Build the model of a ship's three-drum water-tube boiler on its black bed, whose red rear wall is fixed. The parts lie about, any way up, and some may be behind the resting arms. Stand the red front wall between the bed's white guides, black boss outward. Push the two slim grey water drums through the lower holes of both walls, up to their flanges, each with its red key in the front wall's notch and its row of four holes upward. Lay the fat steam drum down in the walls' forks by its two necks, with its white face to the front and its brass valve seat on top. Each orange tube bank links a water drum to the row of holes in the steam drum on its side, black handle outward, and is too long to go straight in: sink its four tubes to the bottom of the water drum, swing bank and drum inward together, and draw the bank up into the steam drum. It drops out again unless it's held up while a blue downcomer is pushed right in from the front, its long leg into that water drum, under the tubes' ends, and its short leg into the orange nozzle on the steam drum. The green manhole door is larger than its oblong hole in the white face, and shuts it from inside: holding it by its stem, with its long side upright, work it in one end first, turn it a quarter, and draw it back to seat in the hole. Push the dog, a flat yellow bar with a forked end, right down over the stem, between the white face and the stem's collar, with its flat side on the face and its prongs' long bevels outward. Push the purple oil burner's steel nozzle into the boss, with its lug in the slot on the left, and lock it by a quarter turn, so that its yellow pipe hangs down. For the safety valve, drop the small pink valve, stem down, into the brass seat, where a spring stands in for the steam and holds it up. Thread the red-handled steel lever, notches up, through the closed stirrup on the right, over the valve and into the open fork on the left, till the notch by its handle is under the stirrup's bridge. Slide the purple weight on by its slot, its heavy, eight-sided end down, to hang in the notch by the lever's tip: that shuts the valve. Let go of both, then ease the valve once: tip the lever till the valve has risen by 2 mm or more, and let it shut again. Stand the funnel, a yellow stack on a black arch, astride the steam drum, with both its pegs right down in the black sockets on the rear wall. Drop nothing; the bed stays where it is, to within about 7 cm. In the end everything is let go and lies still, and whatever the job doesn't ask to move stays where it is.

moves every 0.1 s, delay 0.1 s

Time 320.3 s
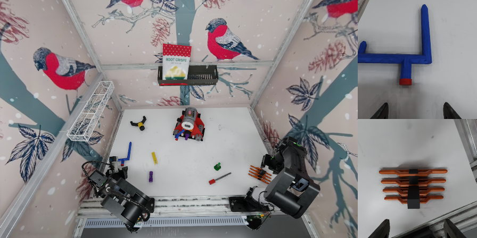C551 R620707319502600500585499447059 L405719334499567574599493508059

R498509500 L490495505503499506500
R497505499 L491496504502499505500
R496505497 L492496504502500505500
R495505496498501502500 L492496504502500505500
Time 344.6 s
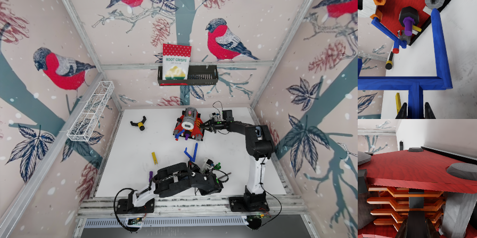C551 R536703399410536525535593491018 L512711336469531590549586487017

R495499500496503487490
R495499500497502488490
R496499501497502489490
R497499500498502491490
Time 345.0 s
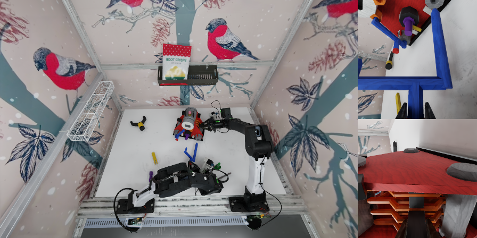C551 R535703399413543524542590488018 L512711336469531590549586487017

R498499500498502493490
R499499500498502495490
R499499500498502495490
R499499500498502495490
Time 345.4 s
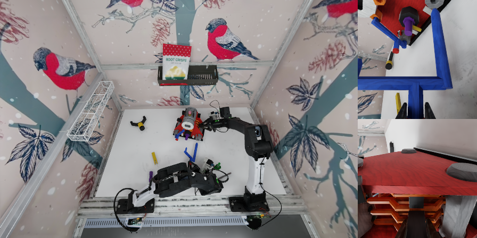C551 R534703400414546524544589488018 L512711336469531590549586487017

R499499500498502495490
R499499500498502496490
R499499500499502496490
R499499500499502496490
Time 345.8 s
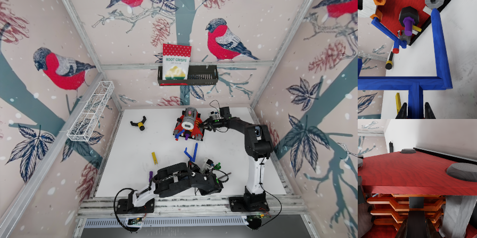C551 R534703400415546524545589488018 L512711336469531590549586487017

R499499500499502496490
R499499500499502496490
R499499500499502496490
R499498499499502496490
R500498499499502497490
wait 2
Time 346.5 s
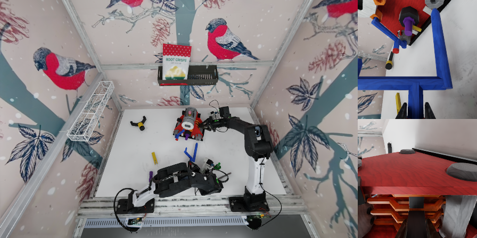C551 R534703400416548524546588487018 L512711336469531590549586487017

R500498499
hold
hold
R501498499
hold
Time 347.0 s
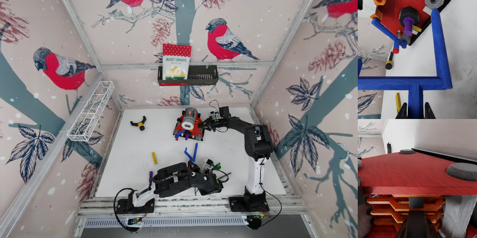C551 R534703400416549525547587487018 L512711336469531590549586487017

hold
R501498499
R501498499
hold
hold
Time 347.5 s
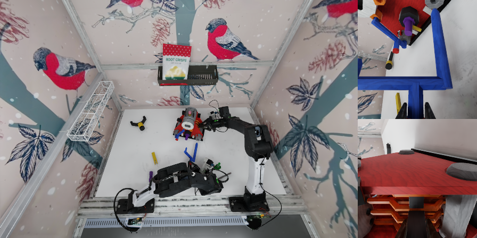C551 R534703400416549525547587487018 L512711336469531590549586487017

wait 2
R500497499
R500495499
R499493499
R499492500500499501490
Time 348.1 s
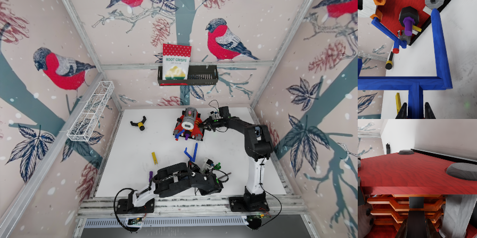C551 R534703400417550525548587487018 L512711336469531590549586487017

R499490500
R499489499
R498487499
R498485499
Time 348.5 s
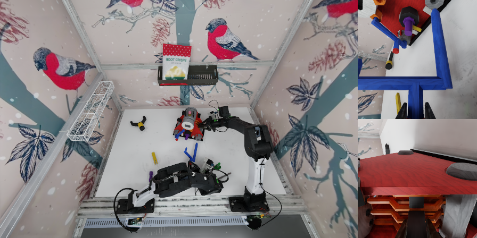C551 R534703400417551525549586486018 L512711336469531590549586487017

R498485499
R498486499501498502490
R498486499501498503490
R499485500501498503490
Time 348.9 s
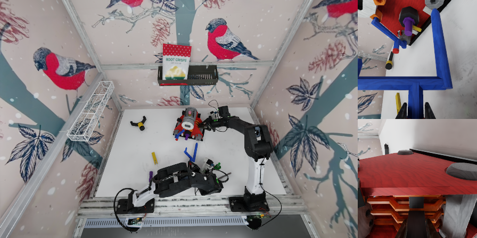C551 R534703400418551525549586485018 L512711336469531590549586487017

R498486500502498503490
R498486500502498503490
R498486500502498503490
R498486500502498503490
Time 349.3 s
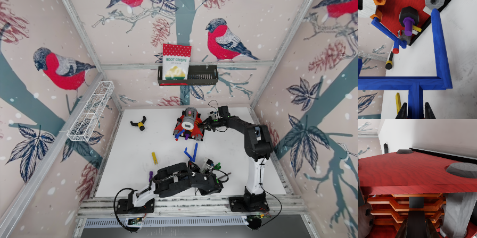C551 R533703399418552524549586485018 L512711336469531590549586487017

R497485501502498503490
R496484502502498503490
R496485503503498503490
R497485504503498503490
R497485504504498504490
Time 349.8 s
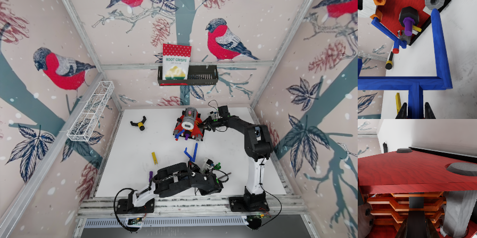C551 R533703399418552524550585484018 L512711336469531590549586487017

R497485504504498504490
R496485504504498504490
R496485503504498504490
R497485504504498504490
R497485504504498504490
R497485504504498504490
R497485504504498504490
R497485504504498504490
R497485503504498504490
R496485503504498504490
R495486503504498505490
R495487503504497505490
R495487504505497506490
R494487504505497507490
R494488504505497508490
R494488504506497508490
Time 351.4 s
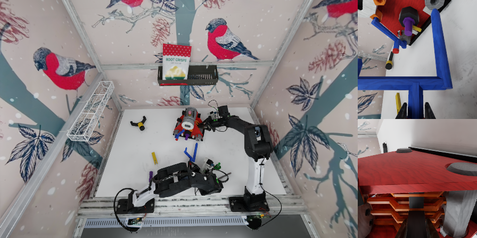C551 R533703399418553524550585484018 L512711336469531590549586487017

R494488504506497508490
R494488503506497508490
R495492502506497506490
R496495501505497505490
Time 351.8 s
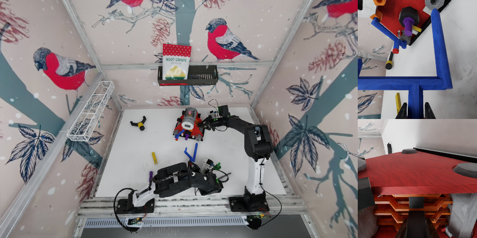C551 R533701400417550524547587484018 L512711336469531590549586487017

R497496501504497504490
R497496500504497504490
R497496500504497504490
R497497500504497504490
R497496500504497504490
R497496500504497504490
R497496500504497504490
R497496501504497504490
R497496500504497504490
R497496500504497503490
R497497500504497503490
R497497500504498503490
R497497500504497503490
R497497501504497503490
R497496500504497503490
R497497500504498503490
R497497500504498503490
R497497500504497503490
R497497500504497503490
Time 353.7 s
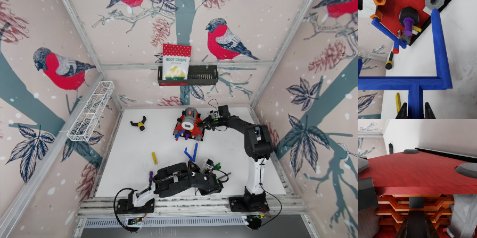C551 R532701400416549524546587485018 L512711336469531590549586487017

R497497500504497503490
R497497501504497503490
R497497500504497502490 L501500504
R497497500504497502490 L502501508
R496497500504497501490 L504501512501501500490
R496497500503497500490 L505502515
R497497500503497500490 L507501514
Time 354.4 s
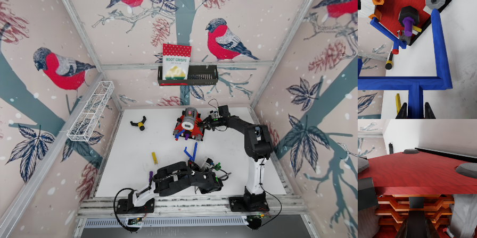C551 R532701400416549524546587485018 L512711338468531589549586487017

R498497501503498500490 L507501514
R498498501503498500490 L507500513502502499490
R498498501503498500490 L507499512502502499490
R499498501503498500490 L506498508502502499490
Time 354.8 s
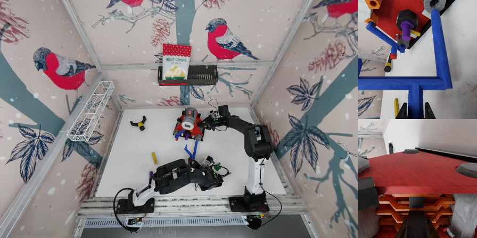C551 R532701400416549524546587485018 L513712342468531590548587487017

R499498501503498500490 L505497505502502499490
R499498501503498500490 L505497503
R498498501503498500490 L503496502
R498498501503498500490 L503496502
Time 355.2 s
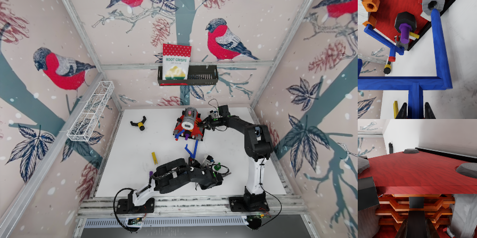C551 R532701400416549524547587485018 L513713343469531590548587487017

R498498501 L503496502
R499498501 L503495502
R499498501 L503495502
R499498501 L503495502
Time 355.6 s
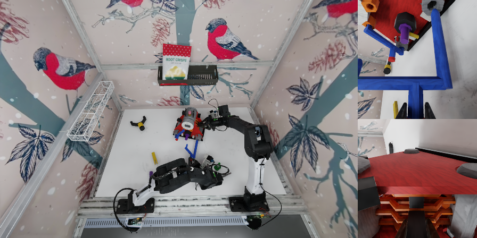C551 R532700400416549524547587486018 L513713343469531590548587487017

R499498501 L503495502
R499498501 L503495502
R499499501 L502496502
R499499501 L502497501
